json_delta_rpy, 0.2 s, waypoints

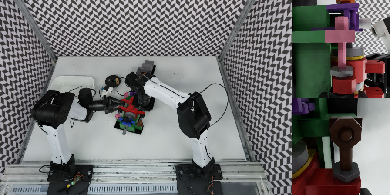R 297 -38 81, 3 0 -100, -26 -97 -1, 30. L 332 84 74, 12 -99 -9, -3 -9 100, 31. Camera -119 -39 880, 52 -1 -85, -1 -100 1

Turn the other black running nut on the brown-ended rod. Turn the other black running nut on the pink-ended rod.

{"right": {"position": {"x": 0.2, "y": 0.3, "z": 0.0}, "rotation": {"roll": -0.1, "pitch": 0.0, "yaw": 0.0}, "grip": 0.25}, "left": {"rotation": {"roll": -0.1, "pitch": 0.0, "yaw": -0.1}, "grip": 0.25}}
